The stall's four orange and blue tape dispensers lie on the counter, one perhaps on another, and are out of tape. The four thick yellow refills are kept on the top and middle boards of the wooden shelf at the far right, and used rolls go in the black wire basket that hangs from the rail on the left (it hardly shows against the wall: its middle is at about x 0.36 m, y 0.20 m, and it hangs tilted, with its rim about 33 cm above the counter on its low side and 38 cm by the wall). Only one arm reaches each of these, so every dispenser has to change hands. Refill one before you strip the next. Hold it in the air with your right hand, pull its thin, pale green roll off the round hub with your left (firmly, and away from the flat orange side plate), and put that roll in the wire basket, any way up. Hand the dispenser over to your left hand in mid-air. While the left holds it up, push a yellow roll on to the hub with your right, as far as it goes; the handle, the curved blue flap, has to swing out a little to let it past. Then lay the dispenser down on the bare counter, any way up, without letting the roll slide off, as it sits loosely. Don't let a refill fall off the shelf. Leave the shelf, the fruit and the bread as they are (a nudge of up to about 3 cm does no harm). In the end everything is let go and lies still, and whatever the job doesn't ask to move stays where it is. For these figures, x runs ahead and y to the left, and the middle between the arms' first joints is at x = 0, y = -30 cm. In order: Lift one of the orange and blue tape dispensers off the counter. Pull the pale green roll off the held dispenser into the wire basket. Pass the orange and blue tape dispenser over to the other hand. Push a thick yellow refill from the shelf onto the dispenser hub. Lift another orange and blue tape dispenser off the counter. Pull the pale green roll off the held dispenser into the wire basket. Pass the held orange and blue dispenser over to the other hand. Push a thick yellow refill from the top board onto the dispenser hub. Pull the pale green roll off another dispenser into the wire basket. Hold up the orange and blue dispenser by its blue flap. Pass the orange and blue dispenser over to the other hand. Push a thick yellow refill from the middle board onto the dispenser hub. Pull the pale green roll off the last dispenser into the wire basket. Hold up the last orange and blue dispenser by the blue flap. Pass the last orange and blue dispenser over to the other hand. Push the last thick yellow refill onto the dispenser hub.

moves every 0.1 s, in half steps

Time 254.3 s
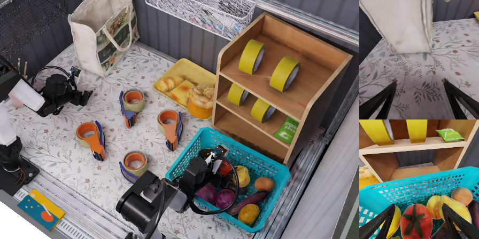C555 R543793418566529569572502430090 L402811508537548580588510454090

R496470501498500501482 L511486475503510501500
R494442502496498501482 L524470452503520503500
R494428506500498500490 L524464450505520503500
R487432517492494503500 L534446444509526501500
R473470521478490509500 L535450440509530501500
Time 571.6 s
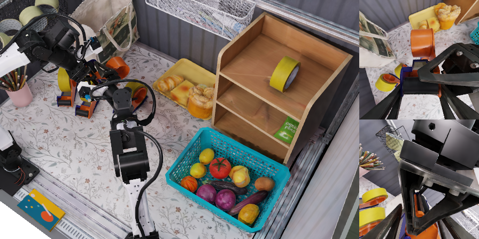C555 R422747480435472570553417516063 L425752474548581532550504414061

R501506504 L492500513508496504490
R501504504 L492500513508496504490
R520512489 L491500511508496504490
R538518475496502501500 L494500508508496504490
R561518461493506504500 L496502508505498503490
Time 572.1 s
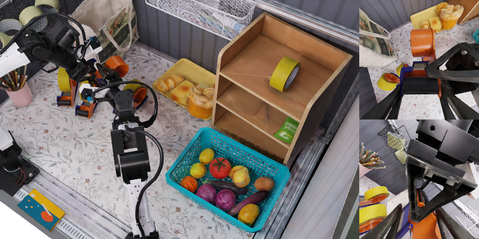C555 R425750479435474571552416517063 L425752475547581535552506415061

R577504452492508507500 L496502506
R577484447493508511500
R580472448492510515500
R581474452490512516500
R580482457487514517500
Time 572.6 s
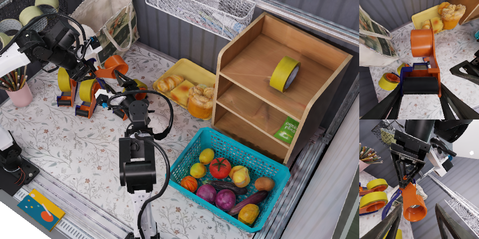C555 R440747471441474577557419516063 L424752476546581536552507415061

R556492471488510515500
R557496475484512516500
R563500475481514519500
R582502469477520520500
R567502480480516517500
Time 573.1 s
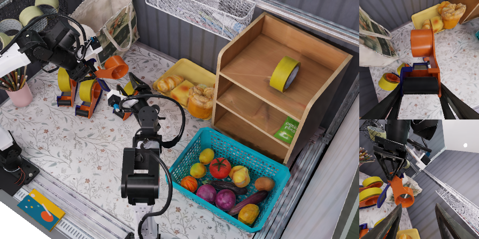C555 R454741464451473583564425513063 L424752476546581535552508415061

R565504481479518520500 L504496499506504500490
R568514482475520521500 L506496498515508499490
R583518477470524525500 L506494500521510499490
R568516484475520521500 L506494500516508499490
R568514484476522523500 L510488505522510497490
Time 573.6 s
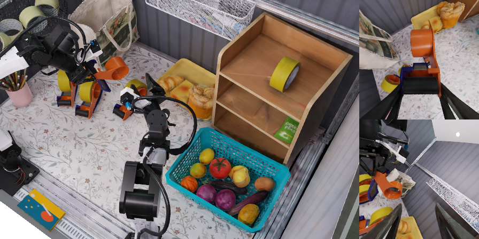C555 R467736460463473589571431509063 L424753475547579538548513413061

R570522483475524525500 L513488508527510498490
R580526480471526526500 L515490506531512498490
R591516474473530528500 L516486505535514499490
R591516474474530530500 L518484509539512498490
R583524477474528530500 L516482511537510496490
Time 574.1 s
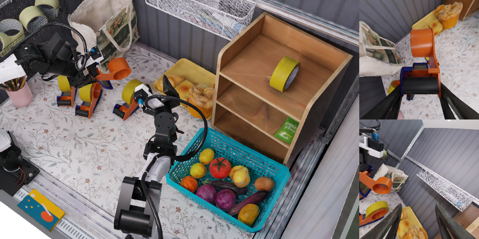C555 R483731455481477595580440501063 L426755475551572547540528413061

R584528479473530532500 L517478513539508496490
R587530477473532534500 L520476515540508495490
R582528479475530532500 L519476513539506496490
R585520476478530530500 L520474515540506495490
R587514476481532532500 L520472515542504493490
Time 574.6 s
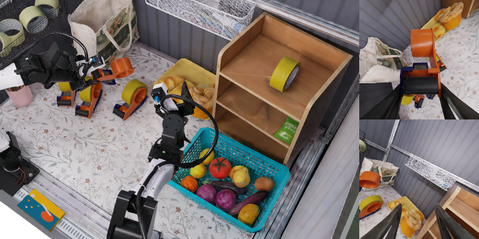C555 R499732450502485599587452492063 L428755475554562556533546418061

R583506477484530528500 L518472515539502491490
R584496474487530530500 L519470513541500491490
R585496472489532529500 L520466515543500490490
R584498472489530529500 L519466513542498488490
R585500470489530529500 L520464515542496486490
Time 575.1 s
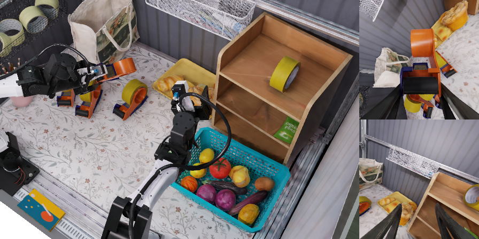C555 R516728445522492597590463477063 L430757476557549566529563428061

R586498467491530530500 L520462515542496486490
R584498468493530530500 L519462513541496484490
R584496466495530529500 L519462513541494482490
R584494466495530529500 L518460511541494482490
R590494466495530531500 L520458510542494480490
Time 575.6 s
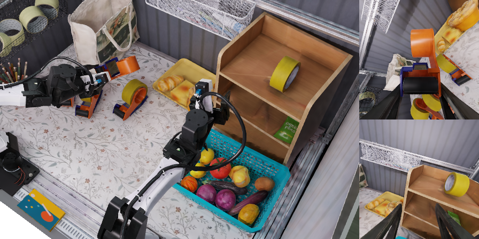C555 R533723438541497591588475460063 L433758477558532575530577443061

R565506479496522525500 L516460510532494481490
R566516482496520525500 L518468509530494484490
R573524484494520527500 L521476508530494484490
R590514479495524529500 L525490504534496487490
R566510484497518524500 L520492504526496489490
